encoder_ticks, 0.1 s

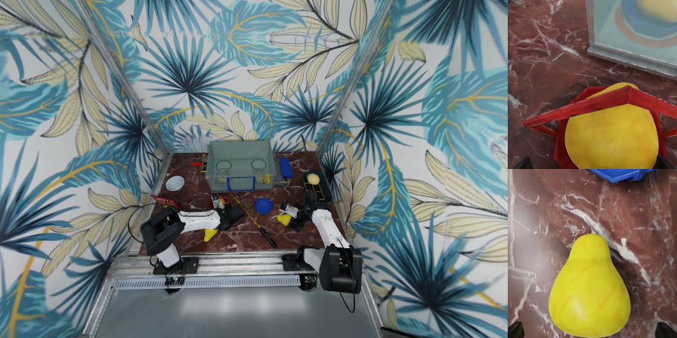R joints -6 65 36 -51 -20 -68, 199 -272 69, 19 33 -93, 89 -45 2, 92. L joints -56 99 49 -31 -52 -76, 272 131 60, 71 34 -62, 41 -91 -4, 85. Camera -105 -34 923, 60 -4 -80, -3 -100 3
1979,2785,2455,1466,1816,1270,92,1411,3171,2602,1698,1456,1182,85

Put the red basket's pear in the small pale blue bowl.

2002,2814,2413,1535,1794,1311,93,1444,3194,2576,1828,1476,1263,87
